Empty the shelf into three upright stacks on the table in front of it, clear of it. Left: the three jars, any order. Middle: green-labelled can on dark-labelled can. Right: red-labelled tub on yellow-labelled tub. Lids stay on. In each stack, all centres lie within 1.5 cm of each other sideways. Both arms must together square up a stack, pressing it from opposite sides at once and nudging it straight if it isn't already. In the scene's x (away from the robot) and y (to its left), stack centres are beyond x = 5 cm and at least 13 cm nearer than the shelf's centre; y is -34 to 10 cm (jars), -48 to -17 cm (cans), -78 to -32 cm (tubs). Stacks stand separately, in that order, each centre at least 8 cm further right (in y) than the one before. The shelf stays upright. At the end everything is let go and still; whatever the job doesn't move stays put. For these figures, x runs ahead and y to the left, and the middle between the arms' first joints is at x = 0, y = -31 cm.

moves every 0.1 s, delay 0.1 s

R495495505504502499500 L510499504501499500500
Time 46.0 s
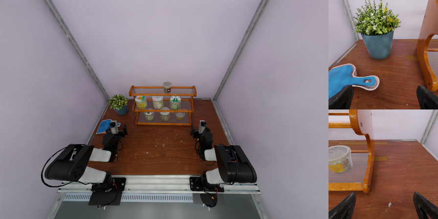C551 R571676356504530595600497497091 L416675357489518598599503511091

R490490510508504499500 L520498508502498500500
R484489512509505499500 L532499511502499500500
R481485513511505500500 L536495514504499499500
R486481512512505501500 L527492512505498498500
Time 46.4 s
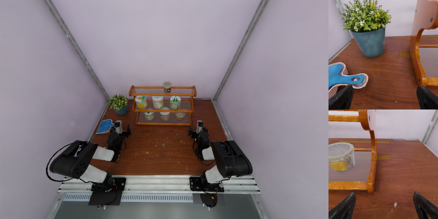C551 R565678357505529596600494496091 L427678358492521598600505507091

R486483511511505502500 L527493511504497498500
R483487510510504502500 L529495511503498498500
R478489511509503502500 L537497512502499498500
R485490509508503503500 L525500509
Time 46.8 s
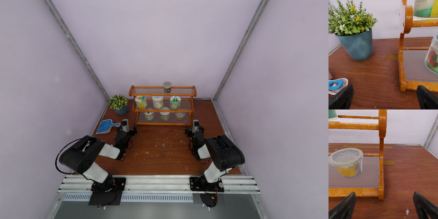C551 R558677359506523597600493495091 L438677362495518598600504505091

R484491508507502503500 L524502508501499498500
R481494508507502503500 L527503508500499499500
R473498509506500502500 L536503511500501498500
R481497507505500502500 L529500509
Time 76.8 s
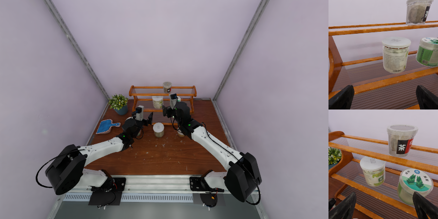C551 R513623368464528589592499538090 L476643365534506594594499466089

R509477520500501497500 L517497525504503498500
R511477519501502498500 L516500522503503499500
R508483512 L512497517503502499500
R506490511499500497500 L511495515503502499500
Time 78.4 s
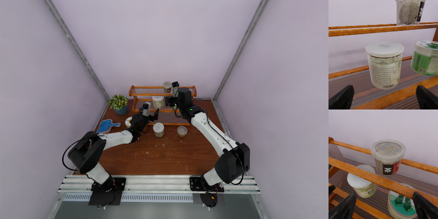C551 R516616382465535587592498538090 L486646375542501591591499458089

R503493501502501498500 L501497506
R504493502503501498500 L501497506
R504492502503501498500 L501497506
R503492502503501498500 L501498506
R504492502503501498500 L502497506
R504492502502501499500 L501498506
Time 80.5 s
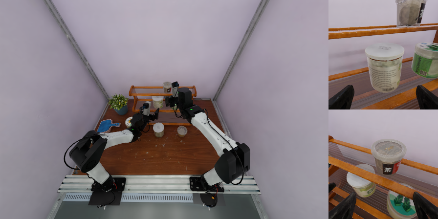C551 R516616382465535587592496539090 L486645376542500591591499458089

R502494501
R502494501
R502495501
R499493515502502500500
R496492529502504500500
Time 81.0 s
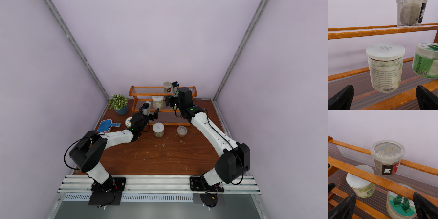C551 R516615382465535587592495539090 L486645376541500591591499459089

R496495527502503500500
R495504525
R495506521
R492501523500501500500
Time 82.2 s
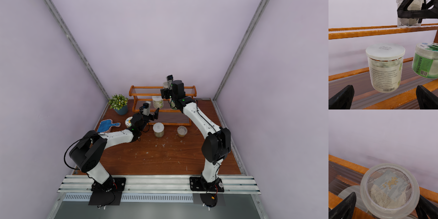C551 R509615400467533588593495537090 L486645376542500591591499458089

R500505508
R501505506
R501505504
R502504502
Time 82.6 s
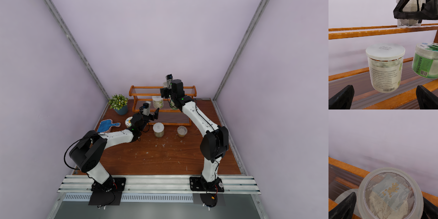C551 R509616401467533588593495537090 L486645376542500591591499458089

R502503502
R502503502
R502503502
R502503502
R502503502
R502503502
R502503501
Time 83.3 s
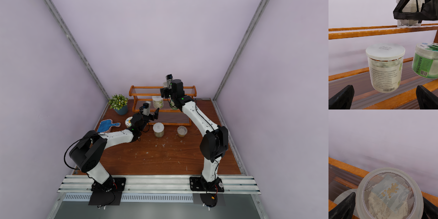C551 R509616401467533588593495537090 L486645376542500591591499458089

R502503501
R501503501
R500502501
R500502501
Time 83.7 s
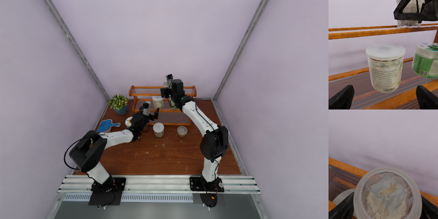C551 R509616402467534588593495536090 L486645376542500591591499458089

R500502500
R500502500
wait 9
R500501500499499500464 L500502504500499501500
R500501500499499500464 L500505508499498501500
R500501500500499500480 L500506510498497501500
R500500500500500500493 L500506510498497501500
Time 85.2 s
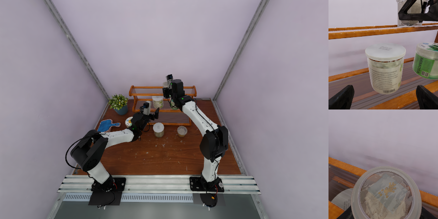C551 R509617402467534588593495536061 L486646378541500591591499459089

R499485500501500501493 L500505509498497501500
R498470499501500501493 L500505509498497501500
R497465499 L499506507497497502500
R502467484 L500507507497498502500
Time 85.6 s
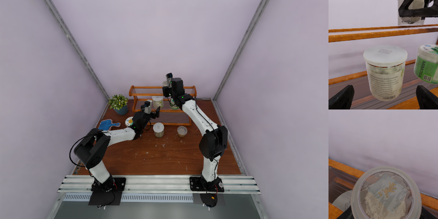C551 R509611403467533588593495536061 L488645381541499591591499459089

R508478470 L500507507497498502500
R509489470 L499508506497498502500
R513481462503500501490 L500509506497498502500
R515472457507501503490 L501509506497499502500
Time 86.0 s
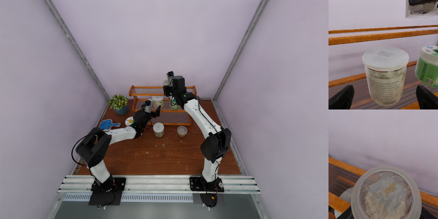C551 R511610397468537587593495536061 L488645382541499591591499459089

R514473457508501504504 L501508506497499502500
R514475459510501505500 L501508506497499502500
R513482460510501505490 L501508506497499502500
R514492460508500504490 L501508506
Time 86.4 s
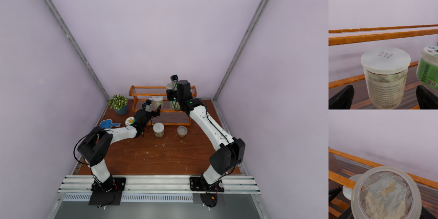C551 R517610384469536588593494535061 L489645384540499592592499460089

R514498463508500505504 L501509506497499502500
R515501466509500505500 L501509506497499502500
R516505467509500505490 L501508507
R511496477509500505490 L500508505
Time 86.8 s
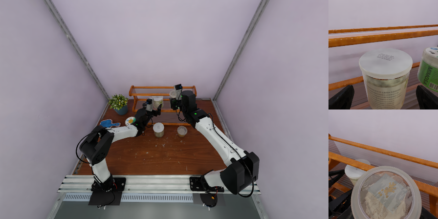C551 R522619373469536588593494535061 L490645386540499592592499460089

R509497480509500505504 L500508504
R510501481509500505500 L501508504
R514513477508500505490 L502508505
R512506481508500504490 L501508505
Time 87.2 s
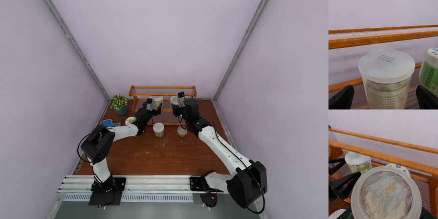C551 R525625368469534589594494535061 L490645387540499592592499460089

R510504483508500505504 L501509505
R509505483509499505500 L501510505
R511514479509499505490 L502509505
R508508484508499504490 L501509504
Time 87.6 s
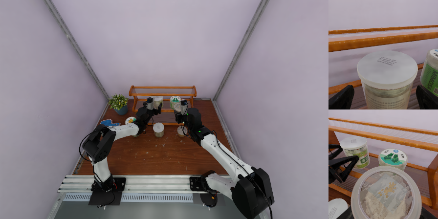C551 R531636361470534589594495533061 L491645389539499592592499461089

R507507486508499504504 L502508504
R507507486510499505500 L502508505498500501500
R510516482509499505490 L503508505
R507508486508499504490 L502509504
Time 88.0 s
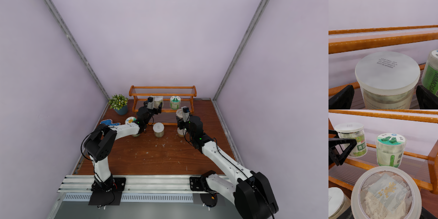C551 R534647356471534589594495533061 L491646391539499592592499461089

R504506490507499504504 L502506504
R504508492507499503500 L502504504
R506520490505499502490 L503504505
R504516491504499502490 L502507504
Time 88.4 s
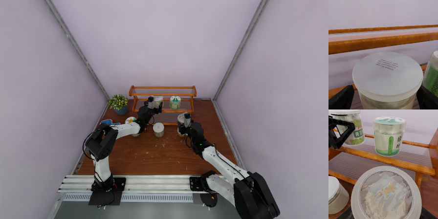C551 R537656353471534589595496532061 L492645392539498592592499461089

R503517492504499502504 L502509504497501501500
R502516493504499502500 L502510504497501502500
R503520492504499501490 L503509504497501501500
R503517493504499501490 L503507503
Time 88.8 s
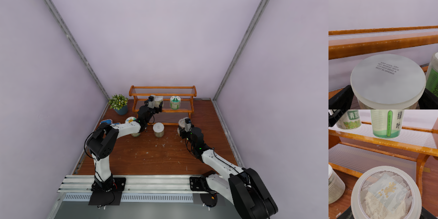C551 R538666350472538588595496532061 L492645393539498592592499461089

R501504496505499502504 L502508502497501501500
R499498498507499502500 L502508502497501501500
R497497499507499502490 L502508503497500501500
R497503498506499502490 L502508503497500501500
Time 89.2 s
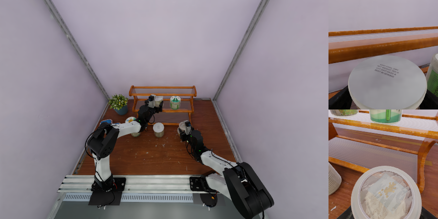C551 R539671350472537589595496532061 L493645394540498592592499460089

R498504498505499502504 L502508503497500501500
R499500498506499502500 L502508502497500501500
R499499497505499502490 L502509502497500501500
R499499496504499501490 L501509501497500502500
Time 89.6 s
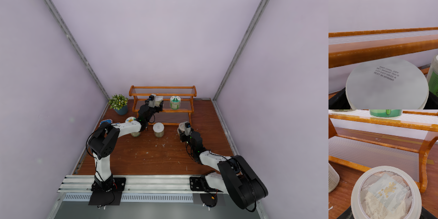C551 R539673350472535589595496532061 L493645395540498592592499460089

R499498499503500501504 L502509503497500501500
R500496501 L503508505497500501500
R500496501502500500490 L503508505497500501500
R500496500 L501509503497500502500
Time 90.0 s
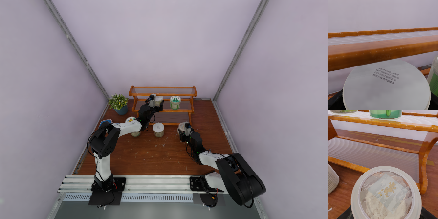C551 R539673350472534590595496532061 L494645396540497592592499460089

R499496499501499500504 L500509501497500502500
R499497499 L500509500497500502500
R498496499501499500490 L500509500497500502500
R499496499 L501509500497501502500
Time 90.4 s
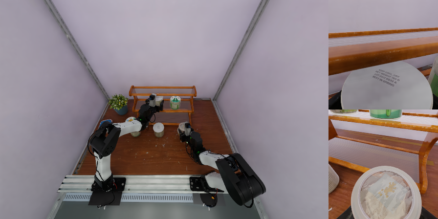C551 R539673350472534590595495532061 L494645396540497592592499460089

R499496499501500500504 L501509500497501502500
R499496499 L500509500497500502500
R499496499501499500490 L500509500497500502500
R499496500 L500509500497500502500
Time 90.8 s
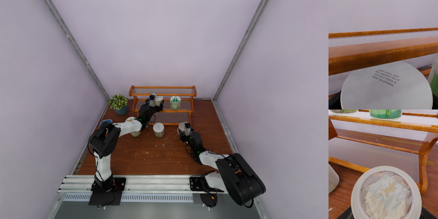C551 R539673350472534590595495532061 L494645396540497592592499460089

R499496499501499500504 L500509500497500501500
R499496499 L500509500497500502500
R499496499501500501490 L500509500497500502500
R499496499 L500509500497500502500
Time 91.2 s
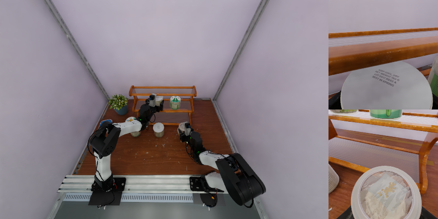C551 R539673350472534590595495532061 L494645396540497592592499460089

R499496499501500501504 L500509500497500501500
R499497499 L500509500497500502500
R499497499501499501490 L500508500497500501500
R499496499 L500508500
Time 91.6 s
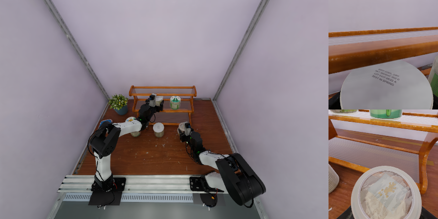C551 R539673350472534590595495532061 L494645396540498592592499460089

R499496499501499501504 L500507500
R499496499 L500507500
R499496499501500500490 L500506500
R499496499 L500506500
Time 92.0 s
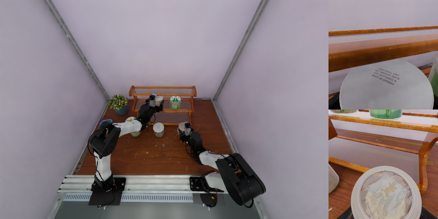C551 R539673350472534590595495532061 L494645396540498592592499460089

R499496499501500501504 L500506500
R499496499 L500506500
R499496499501499501490 L500506500
R499496499 L500505500
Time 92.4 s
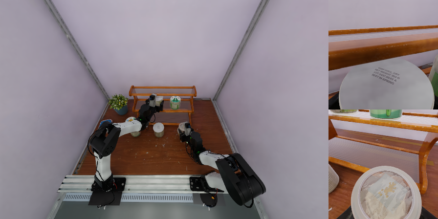C551 R539673350472534590595495532061 L494646396540499592592499460089

R499496499501499501504 L500504500
R499496499 L500503500
R499496499501500501490 L500503500
R499497499 L500502500
